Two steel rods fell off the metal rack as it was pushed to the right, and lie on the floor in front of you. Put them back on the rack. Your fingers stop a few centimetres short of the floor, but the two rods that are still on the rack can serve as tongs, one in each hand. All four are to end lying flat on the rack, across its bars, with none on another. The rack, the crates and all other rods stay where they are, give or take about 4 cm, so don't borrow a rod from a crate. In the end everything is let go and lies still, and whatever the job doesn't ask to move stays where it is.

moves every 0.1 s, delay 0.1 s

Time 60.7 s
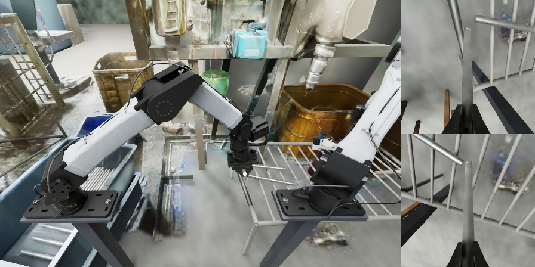C538 R619632358485598488594518530014 L541636359526597495596474493014

R516460513508502498490 L505437515506500493490
R511457512508501498490 L513428518507501490490
R508458513508501498490 L517424519507501489490
R507466512508501499490 L516435518507501490490
R506474511508501499490 L516445519507500490490
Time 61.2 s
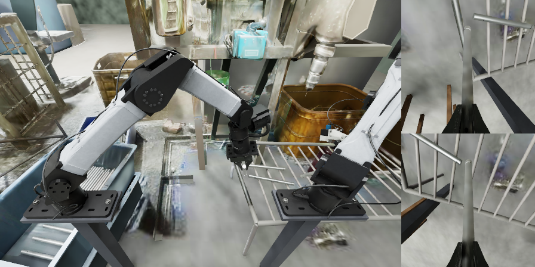C538 R621621358484598489594518529014 L540624358525597494596474492014

R502488508506501501490 L510468516505500493490
R497499503503501504490 L504486513504500497490
R498508506504501503490 L502501508502501498490
R497516509504501503490 L500515504500501499490
R497513508504501503490 L500514504
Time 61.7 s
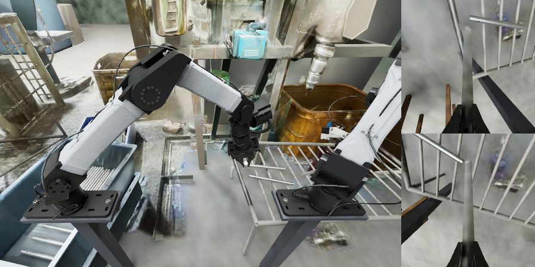C538 R621620358484598489594519529014 L541621358527596495596472491014

R494507505504501503490 L496513503
R494502504504501503490 L496507504
R494501504504501503490 L499500506
R494500504503501503490 L499499506
R494500504503501503490 L499499506
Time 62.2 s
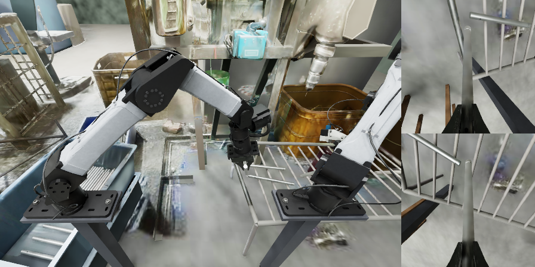C538 R622622359484598489594518529014 L541625358527596493596473491014

R494500504504502503490 L499499506
R495500504504501503490 L499499506
R495500504504501503490 L499499506
R494500504504501503490 L499499506
R494500504503501503490 L499498506
R494500504503501503490 L499498506
R495500504504502503490 L499498506
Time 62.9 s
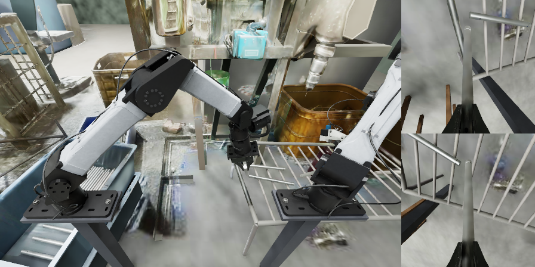C538 R622622359484598489594518529014 L541625358527596493596473490014

R495501504504502503490 L499498506
R498495508506504499490 L503489506503501497490
R502490512508506495490 L507480507505503494490
R504490515509513490490 L512475505508508491490
R506489519510519485490 L517468504511513488490
R508492522510526482490 L521472501513519486490
R508496521510531481490 L523478499514522485490
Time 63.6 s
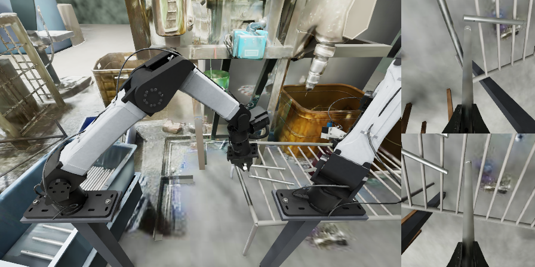C538 R624622363496600498598504520014 L542626358532595496593468481014

R508505518508534482490 L519498496514524488490
R507511514506536483490 L513516491513525492490
R511513515507537482490 L516519489513526491490
R514515516508538482490 L517523487514527491490
R516518516510539481490 L515526486514527491490
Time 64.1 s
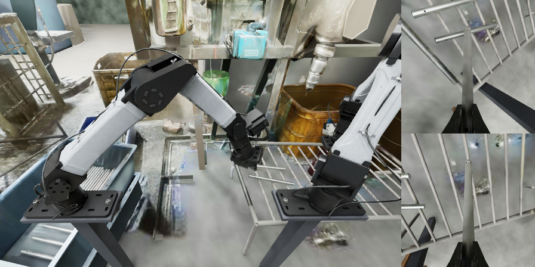C538 R628626373523597506596478483014 L550629360548588502577459451014

R519518518512540479490 L516526486515527490490
R522520520515541478490 L518525487516527489490
R525520521517541477490 L519525486518527488490
R531520527522541475490 L519526485519527488490
R535518534527540472490 L519528484521526488490
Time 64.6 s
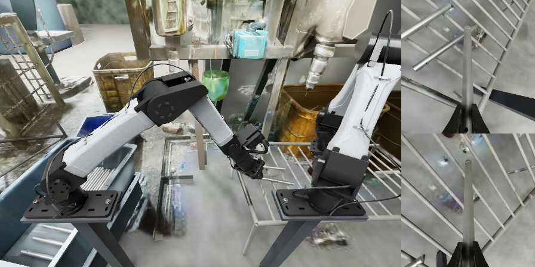C538 R633639382549587504572463441014 L558639359564577504550462422014

R536520534530539472490 L520530484522525489490
R534523530531538474490 L522530484523524489490
R532525525532534477490 L526528485524522489490
R531524522532531478490 L533520489524520488490
R527518519528526482490 L535510492522516488490
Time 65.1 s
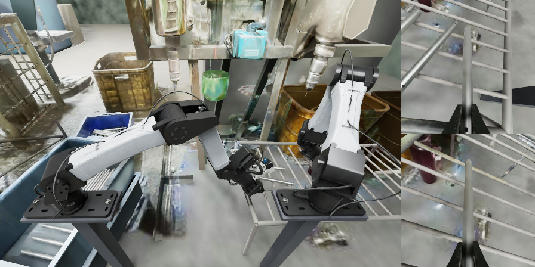C538 R643655395573568507531476408014 L562656356574567504522481404014

R524514516524522485490 L534505494520513489490
R518507511517515488490 L527502497514508492490
R514504508512510491490 L521502498509505494490
R509502504507507493490 L517500499506502495490
R507504503504505495490 L515501499504501495490
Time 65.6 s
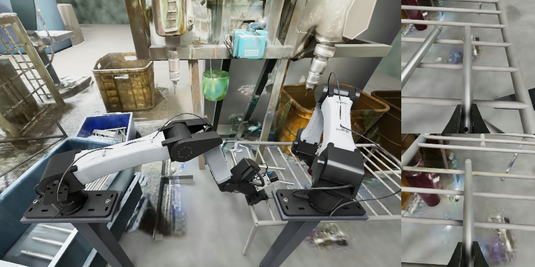C538 R648665400582557506511495401014 L568664354580560505509497400014

R505504502503504496490 L512502498503501496490
R504504501503503497490 L510502497502501497490
R503502500502502498506 L509501497502501498506
R503502500502502499500 L508500497
R503501500 L507500496
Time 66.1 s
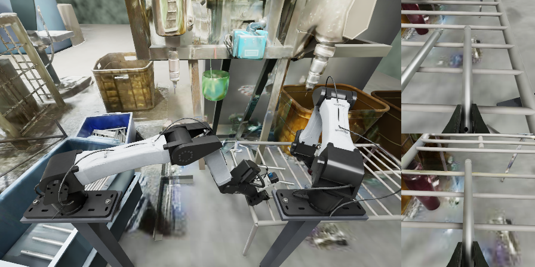C538 R649666400583555506509496400014 L570665355581558506508499400014

R503501500 L507500496
R502501500 L507499496
R502501500502502499514 L507499496501500499514
R503501500502502499512 L507499496501500499512
R503501500502502499506 L507499496501500499506
R503501500 L507500496
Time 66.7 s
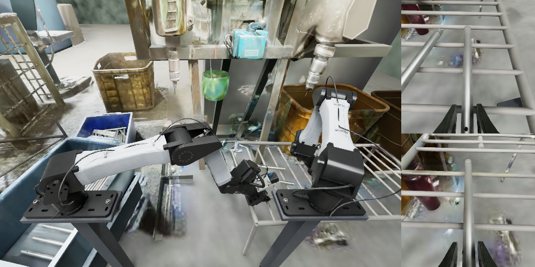C538 R649666400583555506509497400026 L570665355581558506508499400026

R502501500 L507499496
R502501500 L504501496
R502501499501501499505 L502503496500500500505
R503501500501501499505 L502503497500500500505
R502501499 L501504497
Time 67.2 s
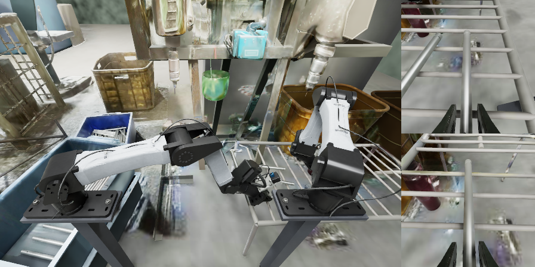C538 R649666400584555506509497400029 L571664355582557506508500400029

R502501499 L501504497
R502501500 L501504497
R502501499 L501504497
R507486509504501497500 L513480501501500496500
R512472520508501496500 L524455505503500492500
R511463523509501495510 L524445506503500491509
R511455526510501495510 L523437507503500491509
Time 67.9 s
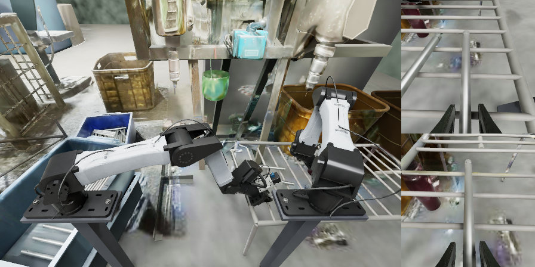C538 R649665401584555506509498400032 L572663354582557506508500400032

R504443524510501495526 L515424506503500491519
R495439517508502496522 L504421504502500492515
R487438510507502497532 L490421502502500495526
R484437507507502497523 L480423501501500496520
R487448504506502497519 L478423502501500496524
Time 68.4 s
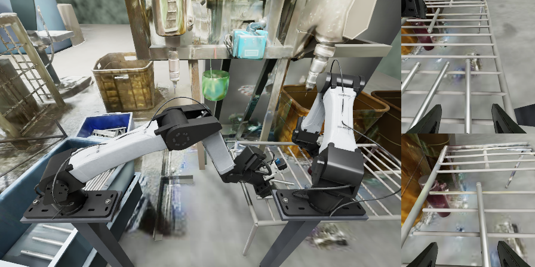C538 R647648407585552510509503400077 L572642354585552508508502400067

R491459503506502497509 L481424501502501495515
R493489493501503499505 L486438503501501496512
R494512483496503501500 L488453504501501497506
R496512485496502500500 L484494503499500502500
R497511488497502500500 L479527501497500508500
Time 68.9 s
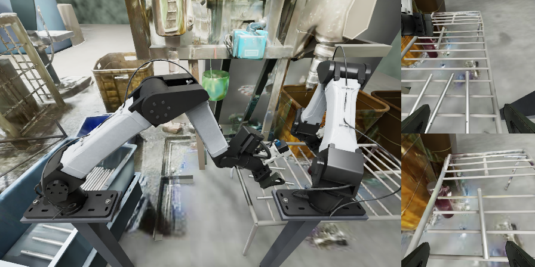C538 R644640407585551510509505401091 L567622353587548508507503400091

R497507490 L481528501497500507500
R498505492 L484523502497500506500
R498504492 L486517503498500505500
R498504492 L488512503498500504500
R498504492 L488512503498500504500
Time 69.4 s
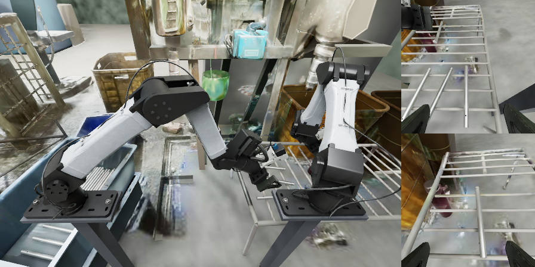C538 R644641406585551509508504400091 L565626352586551507507502400091

R498504493 L488512503498500504500
R498504492 L488512503498500504500
R498504493 L488512503498500504500
R498504494 L490510503498500503500
R498504495 L494506501
R498504495 L497503500
R498504495 L498503498
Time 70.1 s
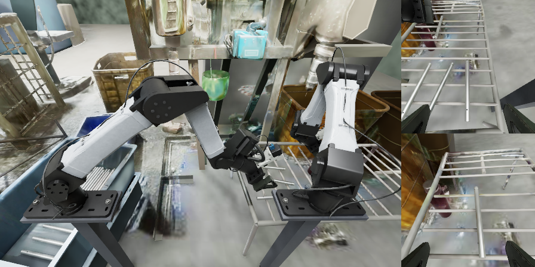C538 R644641406585551509508504400091 L563628353585553507507501400091

R498504495 L498502499
R498504495 L497503499
R498503495 L498503499
R499502497 L498502499
L498502499
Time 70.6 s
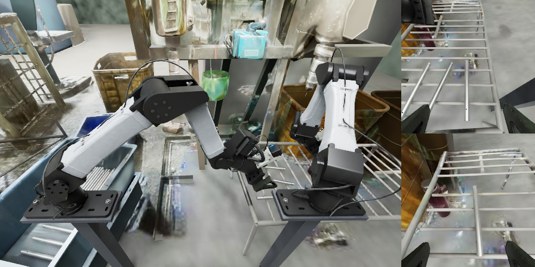C538 R643642405585551508507503400091 L563628353584553506507501400091

L498502499
L498502499
L499501499
L499501500
hold
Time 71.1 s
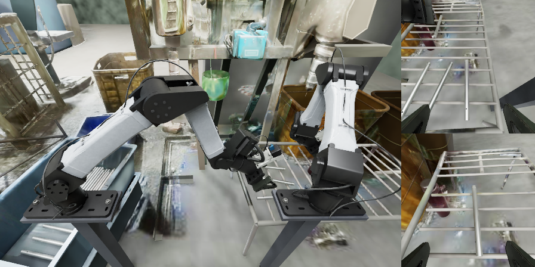C538 R643642404586551508507503400091 L563628353584553506507501400091

hold
hold
hold
hold
hold
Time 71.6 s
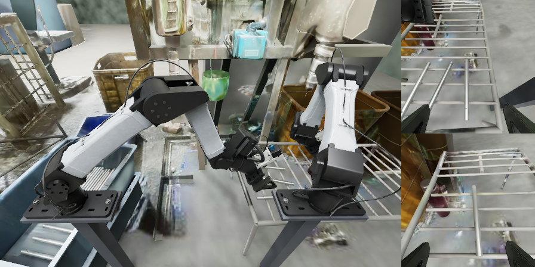C538 R643642404586551507507503400091 L563628353584554506507501400091

hold
hold
hold
hold
hold
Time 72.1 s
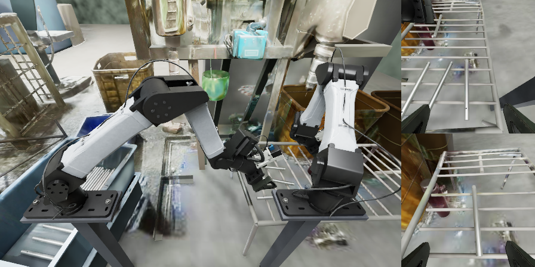C538 R643642404586551507507503400091 L563628353584554506507501400091

done
